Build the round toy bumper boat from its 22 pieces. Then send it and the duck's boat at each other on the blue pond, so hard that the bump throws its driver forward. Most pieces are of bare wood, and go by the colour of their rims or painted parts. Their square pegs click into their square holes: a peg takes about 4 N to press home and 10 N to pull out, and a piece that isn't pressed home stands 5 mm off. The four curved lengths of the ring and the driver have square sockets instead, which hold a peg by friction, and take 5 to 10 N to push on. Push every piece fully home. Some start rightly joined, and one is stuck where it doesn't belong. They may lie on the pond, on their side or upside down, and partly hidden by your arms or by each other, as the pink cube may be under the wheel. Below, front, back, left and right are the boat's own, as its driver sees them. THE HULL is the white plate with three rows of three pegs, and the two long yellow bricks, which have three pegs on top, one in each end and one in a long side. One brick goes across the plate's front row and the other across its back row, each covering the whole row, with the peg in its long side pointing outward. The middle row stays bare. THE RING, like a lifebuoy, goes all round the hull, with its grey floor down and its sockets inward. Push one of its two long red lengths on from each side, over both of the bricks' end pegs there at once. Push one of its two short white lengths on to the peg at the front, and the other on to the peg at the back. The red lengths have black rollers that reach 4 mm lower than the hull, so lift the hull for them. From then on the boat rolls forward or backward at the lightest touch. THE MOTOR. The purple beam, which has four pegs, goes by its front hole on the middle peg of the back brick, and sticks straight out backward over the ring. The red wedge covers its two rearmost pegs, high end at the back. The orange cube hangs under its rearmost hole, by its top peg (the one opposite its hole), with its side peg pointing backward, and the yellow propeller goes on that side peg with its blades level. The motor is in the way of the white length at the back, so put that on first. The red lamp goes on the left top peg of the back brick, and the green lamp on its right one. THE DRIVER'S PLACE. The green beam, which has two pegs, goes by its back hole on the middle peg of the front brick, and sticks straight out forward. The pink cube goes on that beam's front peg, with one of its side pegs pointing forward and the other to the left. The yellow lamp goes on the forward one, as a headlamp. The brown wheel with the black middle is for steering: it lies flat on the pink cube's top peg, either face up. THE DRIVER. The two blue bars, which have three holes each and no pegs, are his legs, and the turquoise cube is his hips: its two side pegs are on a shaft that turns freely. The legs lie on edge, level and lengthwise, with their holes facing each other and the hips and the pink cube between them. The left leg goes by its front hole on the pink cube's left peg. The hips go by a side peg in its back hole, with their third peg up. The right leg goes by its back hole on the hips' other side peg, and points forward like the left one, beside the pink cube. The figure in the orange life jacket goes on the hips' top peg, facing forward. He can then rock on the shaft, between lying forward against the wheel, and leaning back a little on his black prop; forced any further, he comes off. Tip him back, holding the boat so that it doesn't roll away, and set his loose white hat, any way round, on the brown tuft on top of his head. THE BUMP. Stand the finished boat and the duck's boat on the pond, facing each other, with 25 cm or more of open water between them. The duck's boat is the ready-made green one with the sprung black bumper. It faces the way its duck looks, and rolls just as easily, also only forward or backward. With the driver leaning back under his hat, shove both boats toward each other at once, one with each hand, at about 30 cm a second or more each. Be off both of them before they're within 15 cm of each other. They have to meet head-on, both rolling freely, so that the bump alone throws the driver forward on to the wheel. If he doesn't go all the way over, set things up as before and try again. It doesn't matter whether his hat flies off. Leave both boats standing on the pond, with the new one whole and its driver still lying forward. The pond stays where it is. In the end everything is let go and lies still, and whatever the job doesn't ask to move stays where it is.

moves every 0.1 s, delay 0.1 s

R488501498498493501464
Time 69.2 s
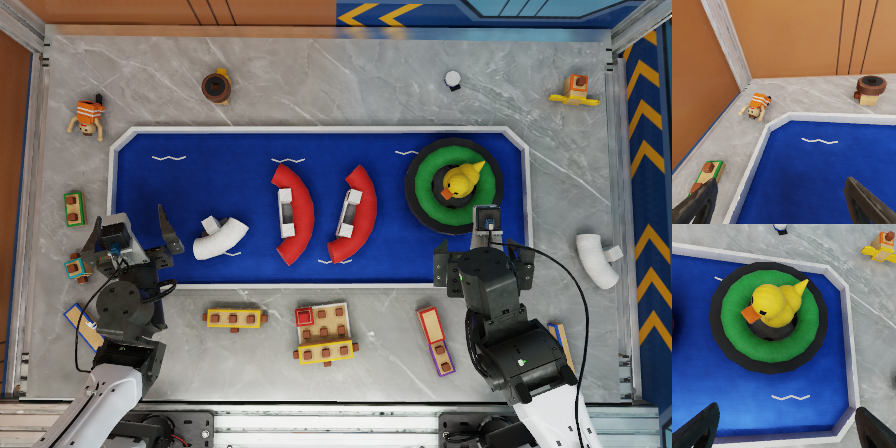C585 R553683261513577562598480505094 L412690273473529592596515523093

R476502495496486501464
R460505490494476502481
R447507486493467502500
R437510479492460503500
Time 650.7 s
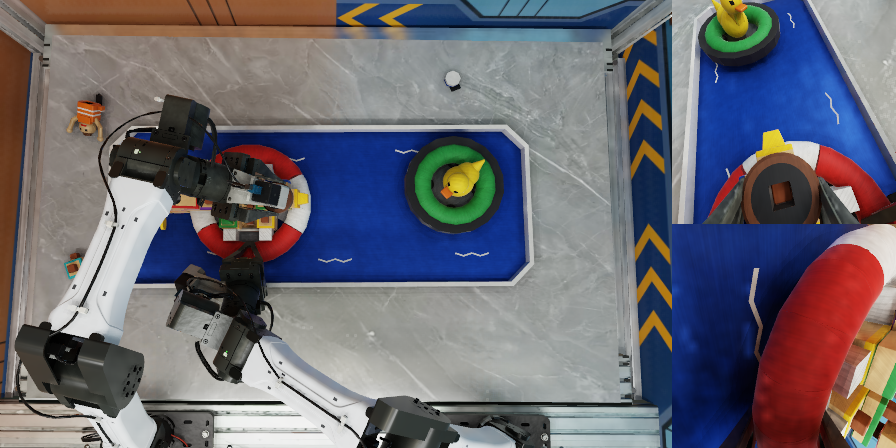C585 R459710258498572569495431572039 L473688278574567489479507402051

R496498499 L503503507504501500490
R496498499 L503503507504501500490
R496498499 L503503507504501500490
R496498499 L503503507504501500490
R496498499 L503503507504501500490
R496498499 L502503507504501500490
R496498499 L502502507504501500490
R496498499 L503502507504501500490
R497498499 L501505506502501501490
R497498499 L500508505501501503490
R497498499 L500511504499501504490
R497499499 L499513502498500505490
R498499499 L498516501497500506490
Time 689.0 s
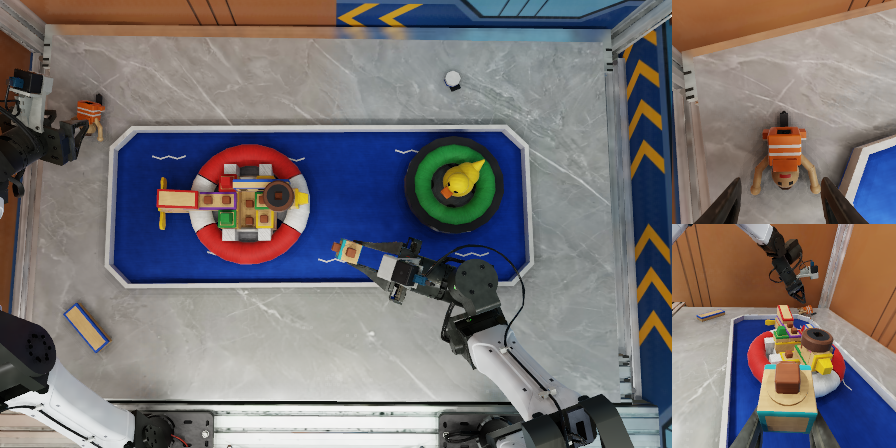C585 R503682256405508530528486595031 L379702316518576562596499473059

L506519515
L503518515
L499514514
L497508513
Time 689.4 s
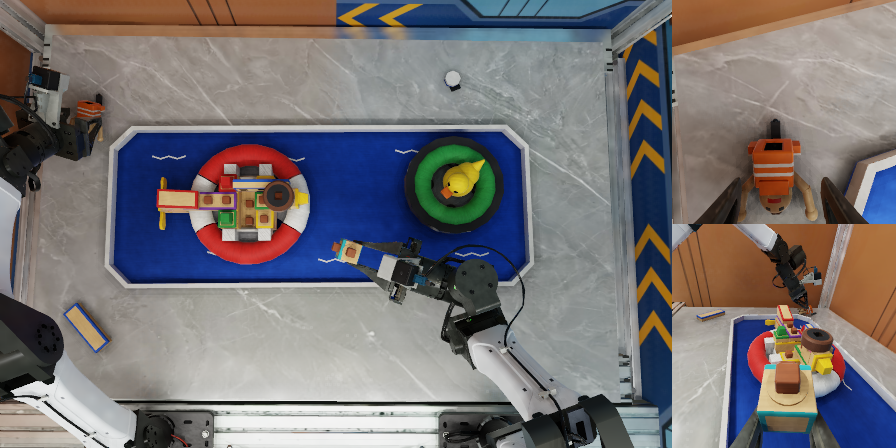C585 R503682256405508530528486595031 L381708319518577561596499473059

L498505512
L499506511
L500507510
L500507508
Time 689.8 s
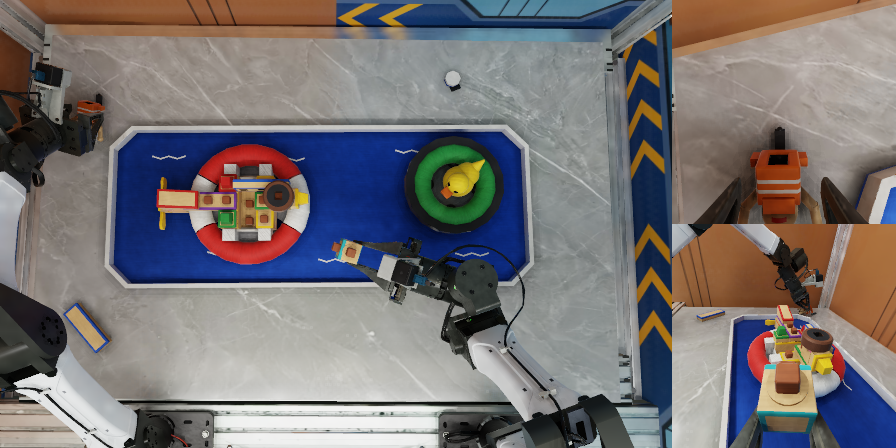C585 R503682256405508530528486595031 L381709322517577562596500473059

L499505504
L497502501
L497501501
L497502501
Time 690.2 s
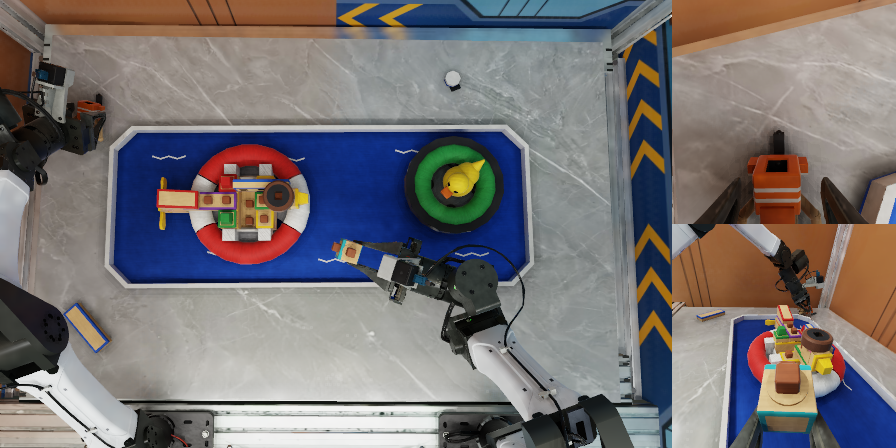C585 R503682256405508530528486595031 L381710322517577562596500473059

L497502500
L497502500
L497502500
L497502500
L498502500
L498502500
L498502500
L498502500
L498502500
L499502500
L499502500
L500502500
L500502500
L500502500
L499502500
L499502500
L500502500
L500502500
L500502500
L500502500
L500502500
L500502500
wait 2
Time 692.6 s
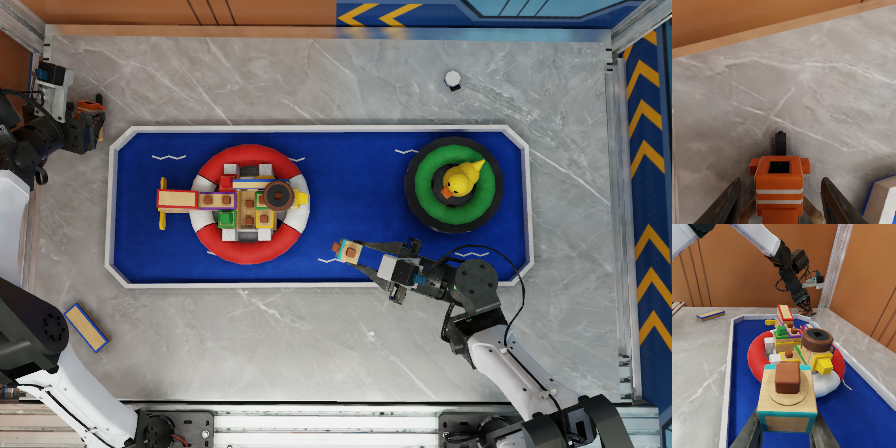C585 R503682256405508530528486595031 L381710323517577562596500474059

hold
L500499500500501499460
L500499500500501499460
L500499500500501499460
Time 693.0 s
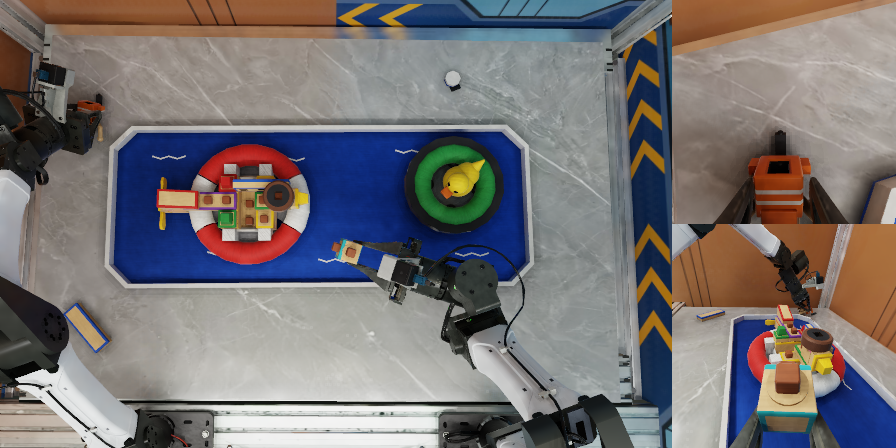C585 R503682256405508530528486595031 L381710323517576563596501474031

L502502498499501499469
L502500498499501499469
L502499499500501499469
L502499499
L502499499
L502499499
L502499499
L502499499
L502499499
L501499499
hold
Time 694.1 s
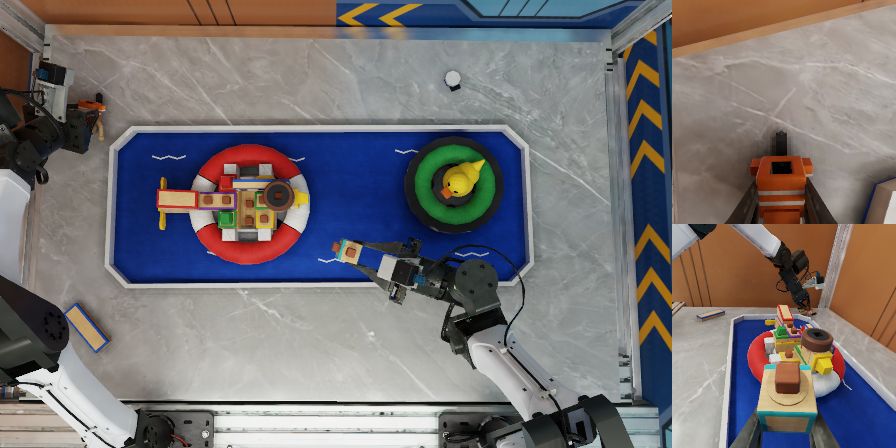C585 R503682256405508530528486595031 L381710323517576562596500473031

hold
hold
hold
L503485500500501501490
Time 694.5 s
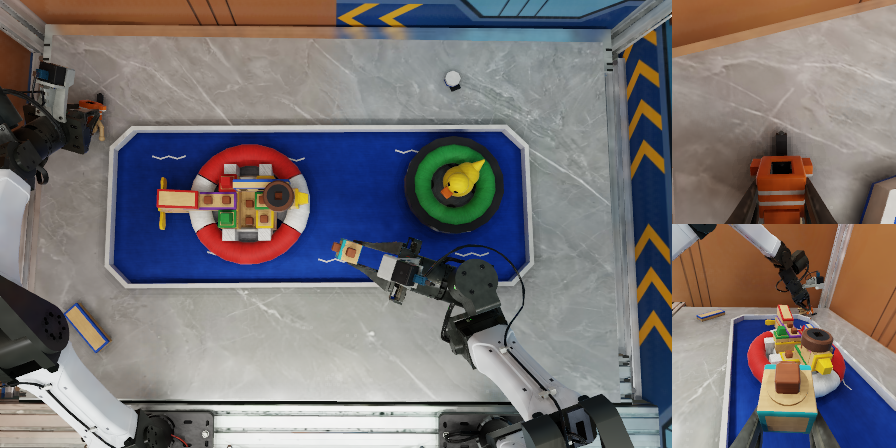C585 R503682256405508530528486595031 L381710323518576562596499473031

L506472502501502501490
L516453504502505502490
L525436507505508503490
L541426503505512504490
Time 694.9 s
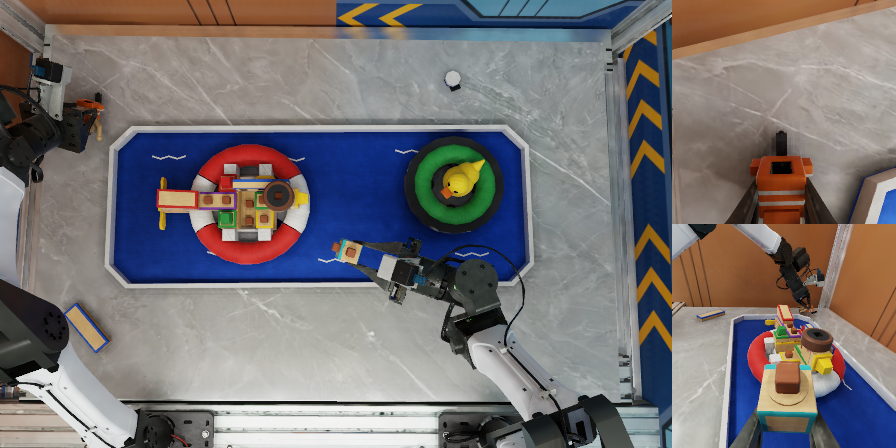C585 R503682256405508530528486595031 L382705323519577560596499471031

L556420498505516505490
L568419490505520506490
L572421485505522506490
L572431477504523506490
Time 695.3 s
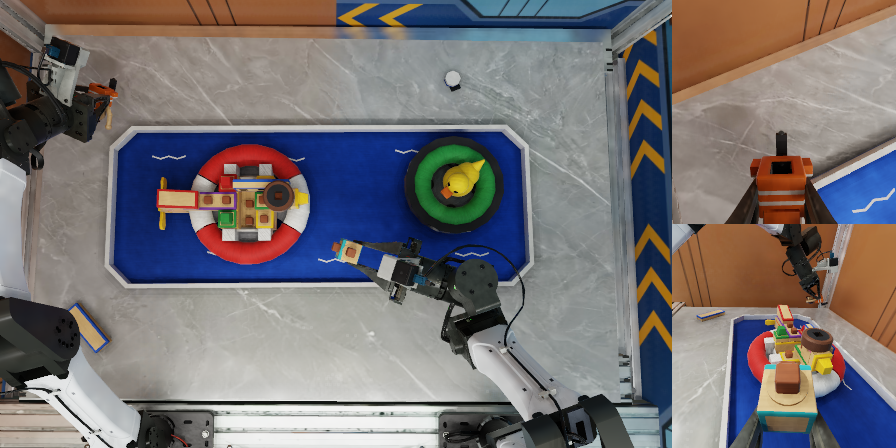C585 R503682256405508530528486595031 L401688323527577557589502455031

L572441472503523506490
L571453463501524506490
L572460459500524506490
R498502497506500497490 L571464454500525506490
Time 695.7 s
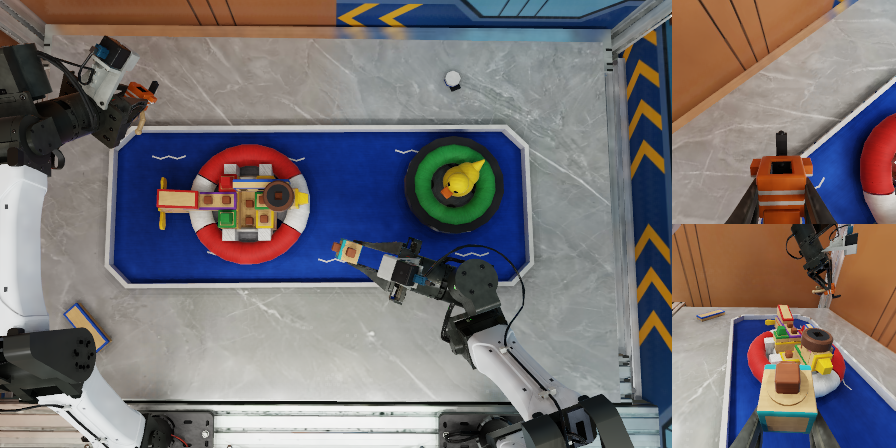C585 R503682256405508530528486595031 L423677315536579549576506435031

R496503494513500494490 L570468450500526505490
R494503492526500489490 L567474446499527505490
R493504490536500485490 L564477444499528505490
R492503488545499481490 L561481439499528505490
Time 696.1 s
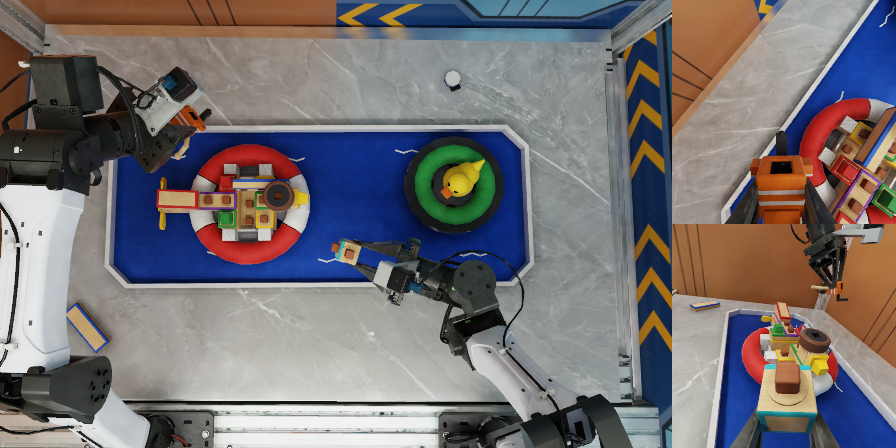C585 R502683256405509531527471592030 L442672303543582538558507419031

R493500488552499479490 L559484435499529505490
R494499488556499477490 L555490431498529505490
R495500488557498475490 L552493430498530505490
R496501489557498475490 L546502428497530505490
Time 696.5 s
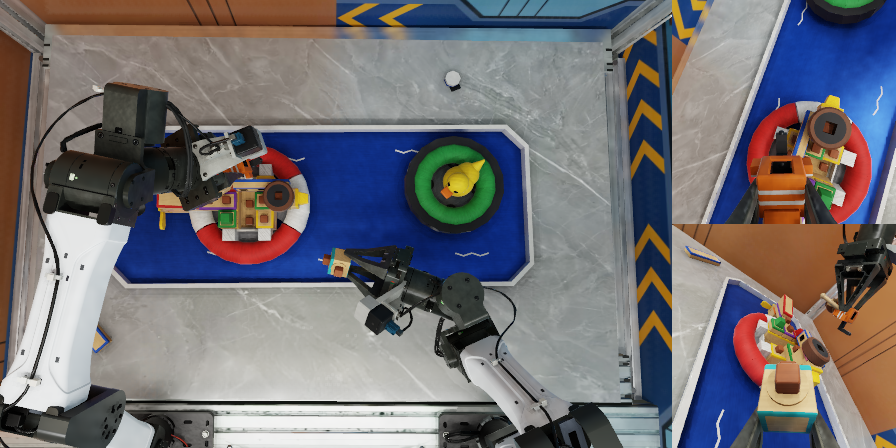C585 R499685252407513534512424563030 L463671282547586518527505404031

R497501490555498475490 L541508427496530506490
R495501491548499477490 L532518432496528507490
R494499492543499481490 L526524438497526507490
R489497497531499487490 L516528448497521507490
